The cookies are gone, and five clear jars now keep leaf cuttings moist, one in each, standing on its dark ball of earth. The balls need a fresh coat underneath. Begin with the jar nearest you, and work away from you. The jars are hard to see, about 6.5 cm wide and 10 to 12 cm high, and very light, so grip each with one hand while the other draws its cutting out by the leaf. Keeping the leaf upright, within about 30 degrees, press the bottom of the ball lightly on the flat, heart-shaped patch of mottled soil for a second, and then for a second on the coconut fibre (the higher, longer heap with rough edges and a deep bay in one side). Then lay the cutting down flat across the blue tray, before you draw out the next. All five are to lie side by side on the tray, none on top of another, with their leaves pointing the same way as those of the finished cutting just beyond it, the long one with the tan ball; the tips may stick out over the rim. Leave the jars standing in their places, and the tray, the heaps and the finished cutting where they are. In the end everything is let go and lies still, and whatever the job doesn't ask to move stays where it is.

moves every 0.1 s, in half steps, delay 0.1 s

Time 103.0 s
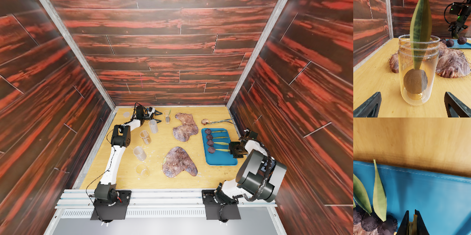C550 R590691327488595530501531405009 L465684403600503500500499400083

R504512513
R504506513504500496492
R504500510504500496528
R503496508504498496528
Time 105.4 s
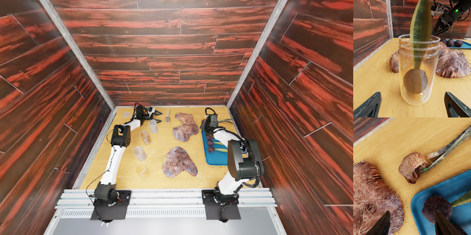C550 R548678379501569573593526474059 L465684403600503500500499400083

R372410585563472467500
R366406573565474471500
R360402556565476477500
R359400544565480480500
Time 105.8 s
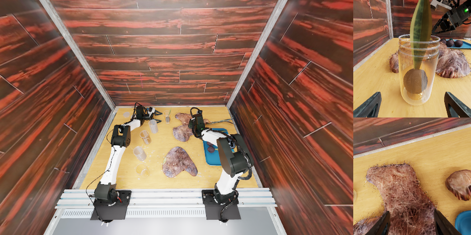C550 R527674385495554584598518495059 L465684403600503500500499400083

R359398527565482485500
R357398514564484490500
R367400504561486492500
R374402500558490498500
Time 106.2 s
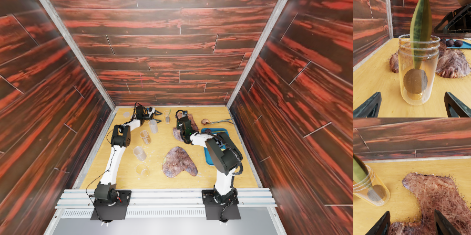C550 R502668384484536592599509514059 L465684403600503500500499400083

R397410511550494501500
R418418523544498504500
R449432540534504505500
R471444550527506504500
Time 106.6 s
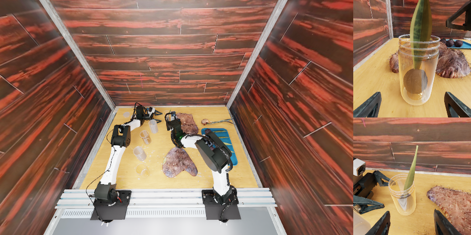C550 R485662386477522595597505522059 L465684403600503500500499400083

R485454544521508504500
R493460535518506504500
R499462524516506504500
R500462517514506506500
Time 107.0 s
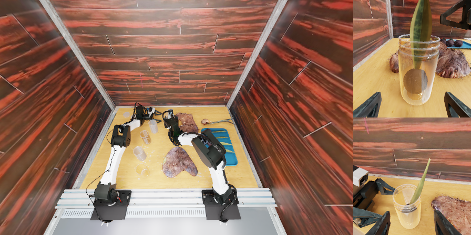C550 R483662389477520595597504522059 L465684403600503500500499400083

R502460516514506506500
R503462514514506506500
R503464514514506506500
R503464514514506506500
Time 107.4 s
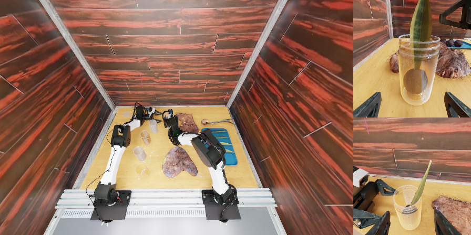C550 R483661390478518596597504522059 L465684403600503500500499400083

R503468511511504506500
R504478507509504503500
R504488504
R503496503
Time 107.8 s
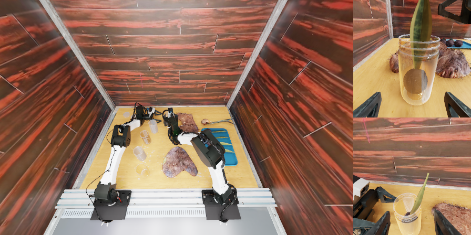C550 R483657391479513597598505520059 L465684403600503500500499400083

hold
hold
R500504500
R499504499
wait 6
R500504506 L507500499
R499506513 L514502497
R497508528 L532504495500502500500
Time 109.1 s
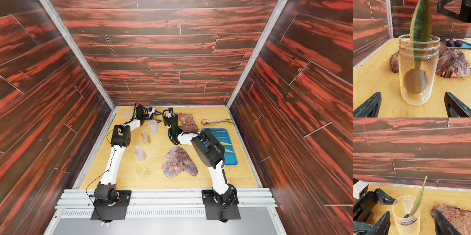C550 R483656392480512597598505520059 L465684403600503500500499400083

R496512541 L549506493
R495516554 L565510491497504500500
R493520561 L571516491
R492520554 L555522495
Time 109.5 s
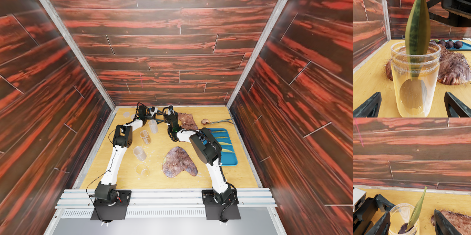C550 R483658402482511598598506517059 L476681401600502497497502400083

R492520542496496499500 L538528498493500501500
R492516523496494499500 L517530503493498501500
R492510511497494497500 L506528503493498501500
R494508503497496497460 L497528503492496503474
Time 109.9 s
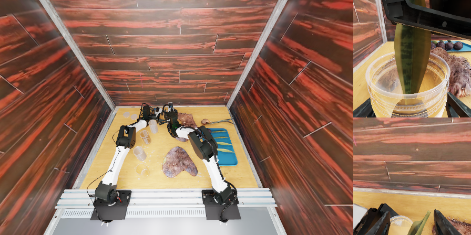C550 R483659406481512597598505518050 L480682401600502495495502400077

R496506501499496499460 L497528503492496503474
R496506501499496499460 L497528503492496503485
R497506500499496499480 L496528501493496501493
R499508501499498499491 L496526501493498501493
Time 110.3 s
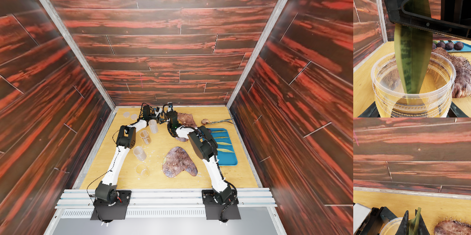C550 R482659406480512597598505519009 L480682401600502496496502400064

R500508500499498499491 L497526500493498501493
R500506500499500499491 L497526500493498501490
R500504500 L497526500493498501490
L497524500493498501490
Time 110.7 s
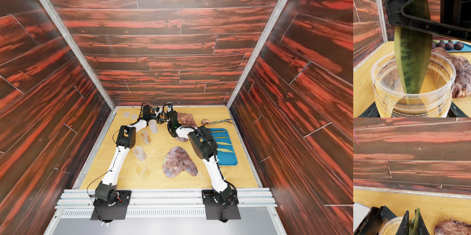C550 R482659406480513597598505520009 L480682401600502496496502400064

R499492501499498499491 L497524500493498501490
R499480501499496499491 L497524500493498501490
R496450504497492497491 L497524500493498501490
R494422503496488496491 L497524500493498501490
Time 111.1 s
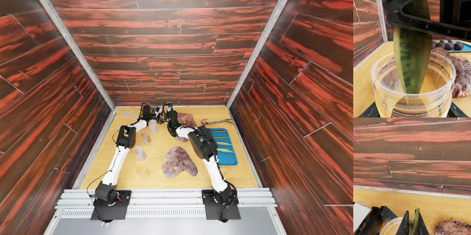C550 R481659407478515596597504522009 L480682401600502496496502400064

R492382503496482496491 L497524500493498501490
R492344500499480496492 L497524500493498501490
R490308499501476499492 L497524500493498501490
R490292496503476500492 L497524500493498501490
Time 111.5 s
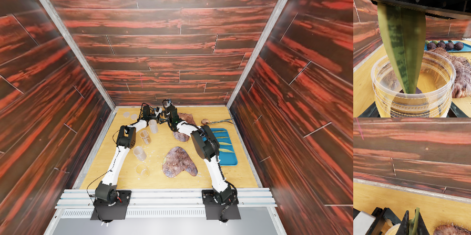C550 R479650409470522593595501530009 L480682401600502496496502400064

R496304484501476499492 L499524499493498501490
R500324475501478499492 L497524497493500501490
R512356445503480500492 L499524496493500501490
R518386416503480500492 L497524494493502501490
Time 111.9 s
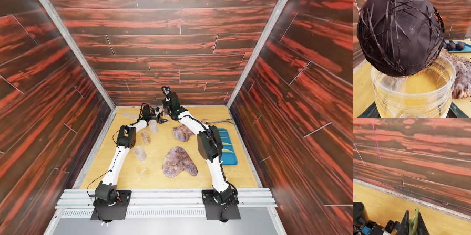C550 R478629410462524589592500539009 L480682401600502497497502400064

R522432373503480500492 L497524494493502501490
R526462348504482501492 L497524494493502501490
R527482336507482504492 L497524494493500501490
R518474336514482511492 L497524494493500501490
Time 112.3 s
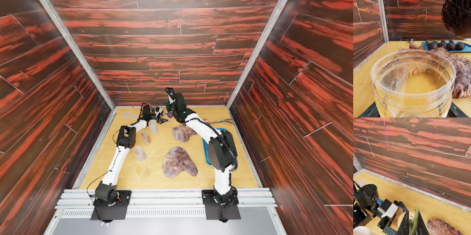C550 R485632390457534584589499546009 L480682401600502497497502400064

R516466339520482514492 L497524494493500501520
R520462340523484517492 L497524494493500501520
R523462343523484517492 L497522494493502501515
R523466346520486517492 L499494499
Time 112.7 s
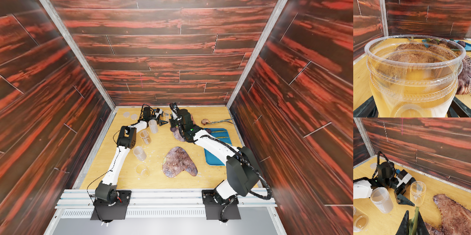C550 R489638364450534580584499554009 L480690400600504497498494400083

R524474347519486515492 L500464503510502499500
R527484347516488515492 L501464504508502497500
R529498363514490514492 L501464504507502499500
R530510378511494514492 L501466504507502499500
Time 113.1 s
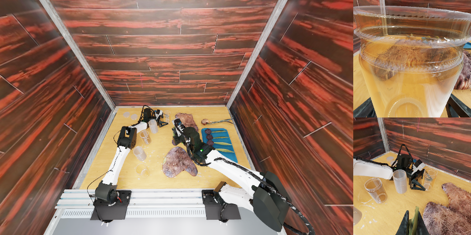C550 R493642336440530574578498563009 L480690400600504497497495400083

R523526414510498513492 L501466504507502499500
R518542439506502511492 L500468503508502497500
R514552472500506506492 L501472501508502497500
R510556487497506500492 L501474501508500497500
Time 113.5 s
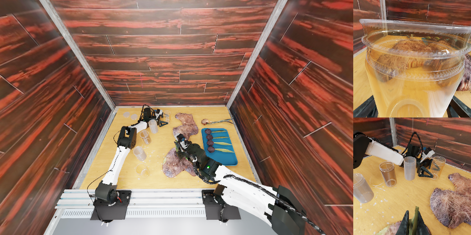C550 R496653325439533572576497565009 L480689401600504497497495400083

R508544497494506497492 L501476501507500499500
R507542496491504494492 L501480501
R507528493493504496492 L500492500
R511530489491504494492 L500504497
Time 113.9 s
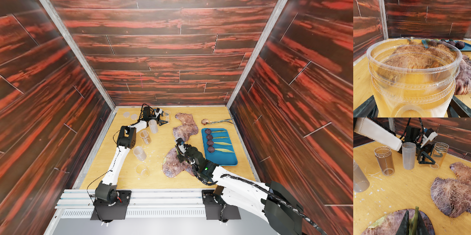C550 R496659325442538572576495565009 L480684401600503497497500400083

R513530490491504494492 L500514497
R511528489491504494492 L500514497
R511528489491504494492 L500514497
R511528489491504494492 L500514497
R511528489491502494492 L500512497
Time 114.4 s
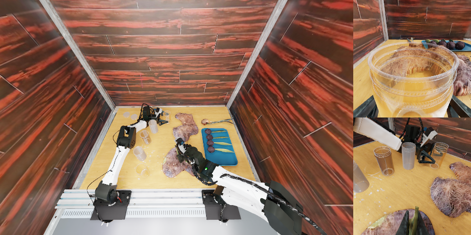C550 R496659326442538572577495564009 L480684401600503497497499400083

R511528489491502494492 L501510499
R511528489491502494492 L500508500
R511528489491502494492 L500506500
R508528489491500494492 L500506500
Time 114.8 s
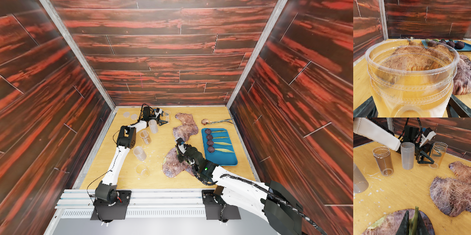C550 R497659326443538573578496563009 L480685401600503497497499400083

R507526490493498493492 L500504500
R506524491493498493492 L500504500
R504524493493498493492 L500506500
R504524493493498493492 L500504500
R504524493493498493492 L500504500
R504522493493498493492 L500504500
R504522493493498493492 L500504500
R504522493496498493492 L500504500
R504522493496498493492 L500504500
R504522493496498493492
R504524493494498492492
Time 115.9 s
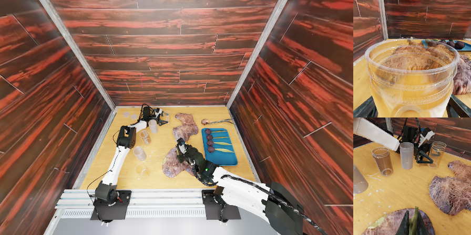C550 R497659325443537573578497562009 L480685401600503497497499400083

R506522494494498492492
R504522493494498492492
R504522493494498492492
R506522494494498492492
R503522494494498492492
R501514496496498496492
R499506499499498499492
R497482500507498507492
R497456500513498515492
R501424507520500522492
R502390516526500531492
R507360547527506532492
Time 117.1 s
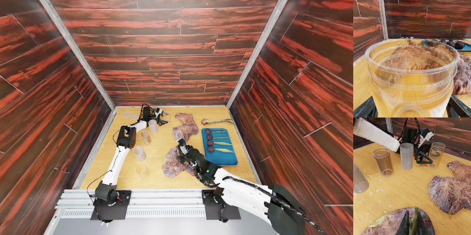C550 R499659324442536573578497563009 L480685401600503497497498400083

R513332575530510535492
R517320620531516531492
R513322647530516527492
R517354665526516520492
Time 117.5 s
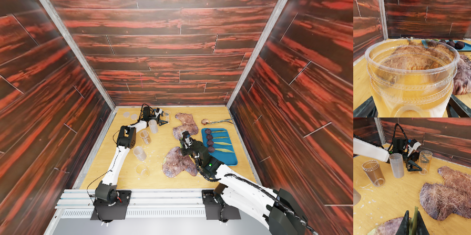C550 R504648339449533580585501553009 L480685401600503497497498400083

R518376670526514514492
R520392671528512511492
R520396671530510510492
R517398654533508510492
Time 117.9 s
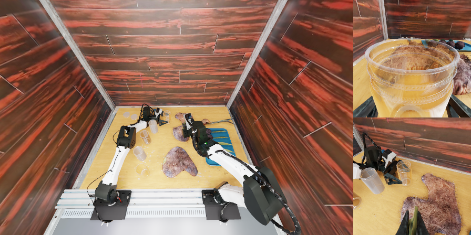C550 R511648367460539583591503542009 L480685401600503497497498400083

R514398637535506510492
R505398600538500510492
R501400576538498510492
R498396554541496510492
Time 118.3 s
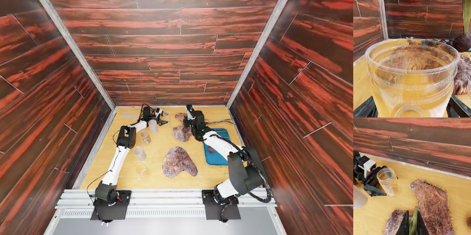C550 R513650379463541583592504539009 L480685401600503497497498400083

R495388542543496511492
R493382538543496511492
R493380538543498511492
R496382538543498511492
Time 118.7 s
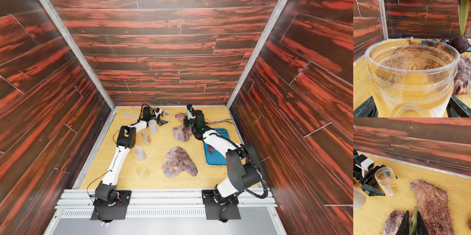C550 R513650379462541583592504540009 L480685401600503497497498400083

R496384538544498510492
R496394533540498508492
R496416524533498507492
R494440514524500507492
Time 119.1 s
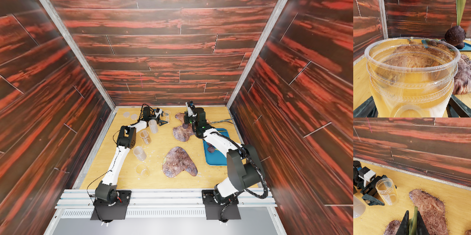C550 R513641383461531587591502541009 L480685401600503497497498400083

R496458510517500506492
R499470507513500504492
R499478504510500504492
R500486503506500503492
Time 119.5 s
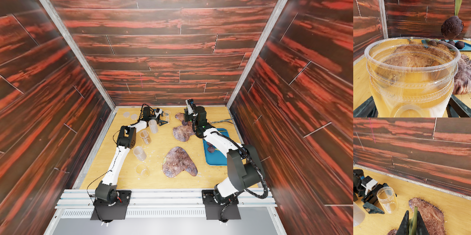C550 R512637384460525588591500541009 L480685401600503497497498400083

R500494500
hold
hold
hold
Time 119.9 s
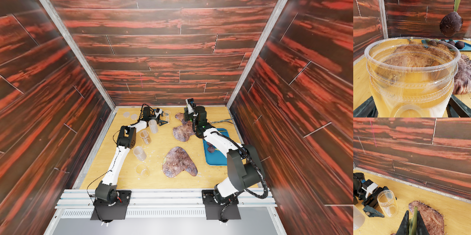C550 R512635384460522589591500541009 L480685401600503497497498400083

R501508499 L496498501
R500514500 L489498503
R500532500 L473496504
R499548499 L458494509500498500500
R501578496491500497492 L441492509
R503600491483500494492 L431488510500498500500
R503598489479500493492 L431480508501498499500
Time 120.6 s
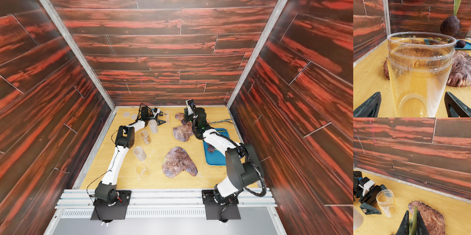C550 R512641384460523589591500541009 L472687404600504500500498400083

R504588484477502492492 L435472506503498500500
R504568484479502493492 L445452505507498499500
R504564484479500493492 L452430509513498498500
R506558486480500495492 L460406509517498497500
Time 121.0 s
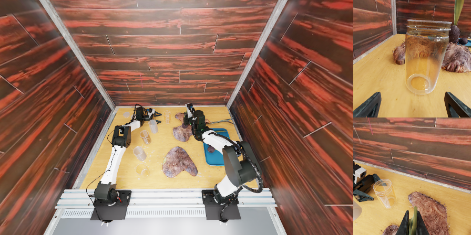C550 R512648383460529587591501541009 L462690406600504505505495400083

R504552487483500494492 L463384512521500498500
R503550486484502496492 L468376510524500498500
R504548484486502494492 L469376509524500498500
R504546484487500496492 L476386507523500497500
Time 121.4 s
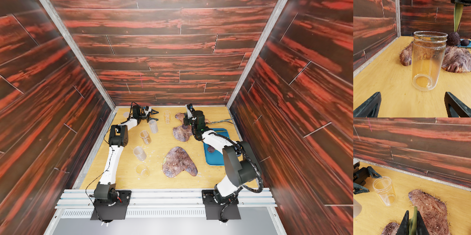C550 R513648383461530587591501541009 L456682408600504508508500400083

R506546483487500496492 L479398504520500497500
R504542484487500496492 L489414500517502497500
R504540484487502496492 L494424497513504498500
R506536486489502497492 L497432494511504500500
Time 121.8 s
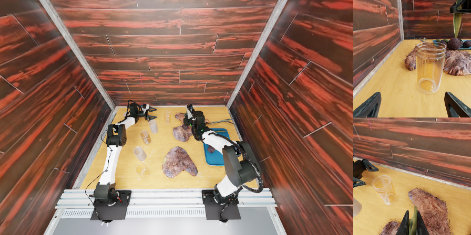C550 R513649383461531587591501541009 L454677409599503510510504401083

R504532487491502497492 L497434494510504499500
R504510490500500500492 L499430496513504498500
R501490493506500503492 L499428496513504498500
R507460490513502507492 L499434496513504498500
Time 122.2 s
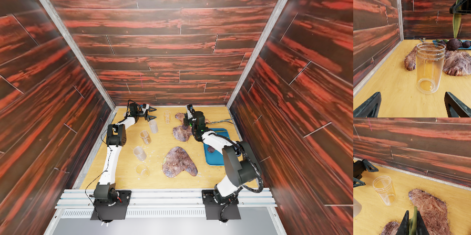C550 R513649383460529587591501541009 L454675409599503510509505401083

R513430490518506513492 L497454497508502500500
R539414477510516521492 L499482499
R565404468502528530492 L499506501
R604434454479542541492 L500516500
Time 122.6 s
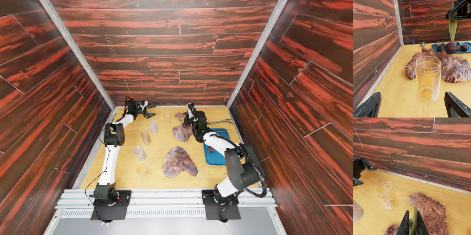C550 R516639381462522590592505538009 L453667409600502508508510401083

R631478444461554548492 L501514501
R649538428441560554492 L501514501
R653580418431562556492 L501512501
R650604404426560556492 L500512503
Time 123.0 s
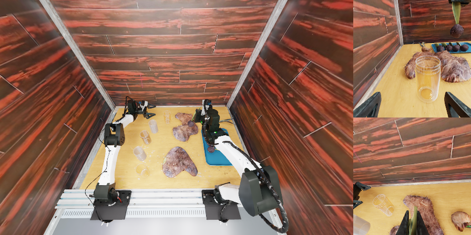C550 R541634371484532593593535504009 L453667409600502508508509401083

R643610394427560557492 L500510503
R632612383430556557492 L501510501
R619612373431554559492 L500510503
R606612363434550559492 L501510501
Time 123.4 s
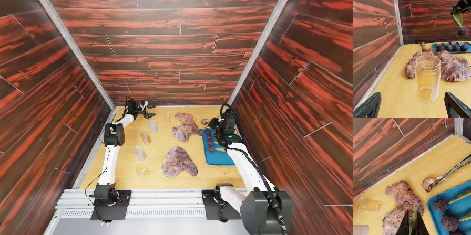C550 R564644358501553585579552467009 L453667409600502508508509401083

R596612359435548560492 L501510501
R582610351435546560492 L501510501
R572608349438544560492 L501510501
R551608357443540558492 L500510500
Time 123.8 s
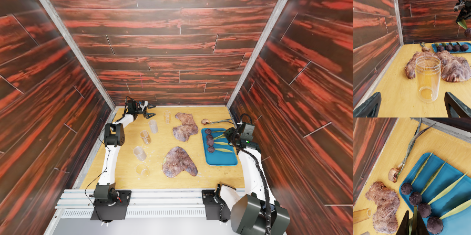C550 R587659336508576564545555429009 L453668409600502508508509401083

R534610368445536558492 L500506500
R508622395448530556492
R491628415452526551492
R478618439461522543492
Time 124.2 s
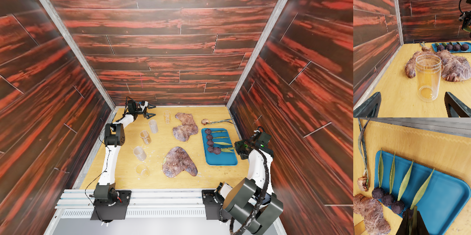C550 R595673322501589546519545413009 L453668409600503509508509401083

R474604458469522537492
R479576473478518528492
R484554482483516520492
R487530485489510514492
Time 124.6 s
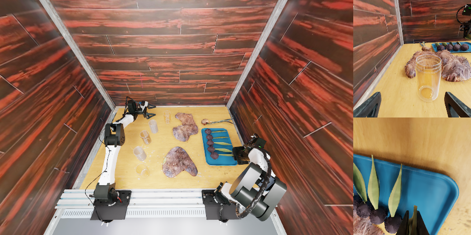C550 R593686318492593535507536407009 L453668409600503509509509401083

R486520483492508511492
R483516480490506510492
R479516479490504510492
R477516478490502510492
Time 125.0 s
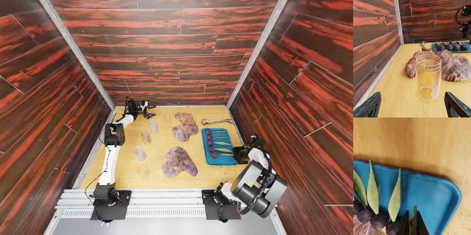C550 R594687319493593536505537407009 L453668409600503509509509401083

R477516478490502510492
R480512480490502510492
R486508486493502507492
R490504490494500506492
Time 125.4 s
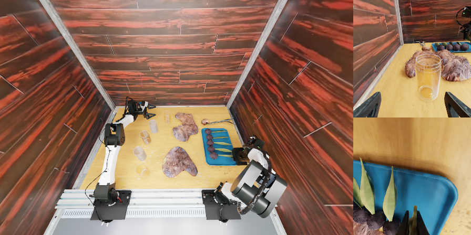C550 R592688317491594534502534406009 L453669409600503509509509401083

R494504494
R497502497
hold
hold
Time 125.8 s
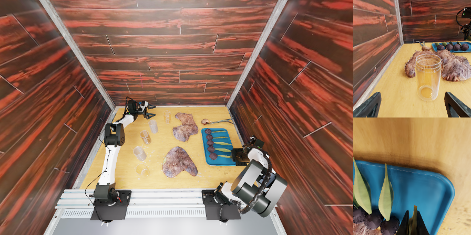C550 R591689316489594532502532405009 L453669409600503509509509401083

R501498504
R503498503
R503498503
R503498503
R501498504
R501498504
R501496504
R503496503
R501496501
R501496501
R501496504
R501496504
R500502503
R500508503
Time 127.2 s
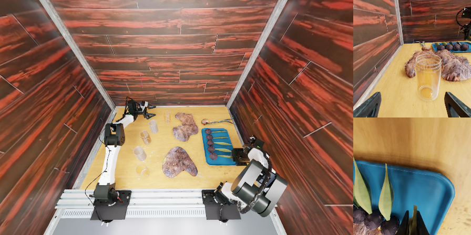C550 R591689316489594532502532405009 L453669409600503509509509401083

R497516503
R496526501
R494532500
R490536499
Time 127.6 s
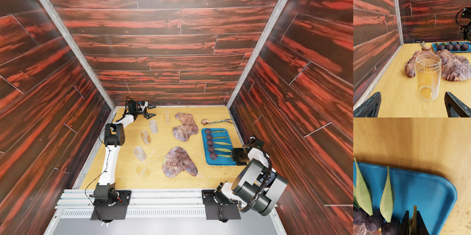C550 R592690317490594533502533406009 L453669409600503509509509401083

R491530497
R493522499
R494516497500502500528
R493514496499502501528
